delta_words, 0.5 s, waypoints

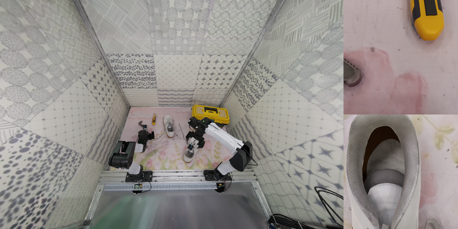R 173 733 295, -18 97 -18, -81 -4 59, 91. L -222 862 464, 3 54 84, 100 -6 0, 91. Camera 913, 1 78 63, 100 -1 0

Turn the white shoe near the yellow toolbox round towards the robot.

R right 5 up 3 near 11 tipnear 2 ccw 3 tipright 2
